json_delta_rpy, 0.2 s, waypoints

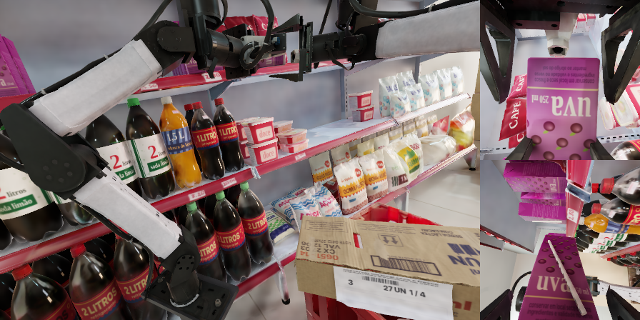R 316 124 908, -21 97 10, 1 11 -99, 92. L 303 169 911, 99 -14 -6, -5 8 -100, 41. Camera -210 -28 813, 83 48 -28, 45 -88 -19

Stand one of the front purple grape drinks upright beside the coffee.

{"right": {"position": {"x": -0.6, "y": 0.9, "z": -0.8}, "rotation": {"roll": -0.5, "pitch": 0.2, "yaw": 0.4}, "grip": 0.56}, "left": {"grip": 0.20}}
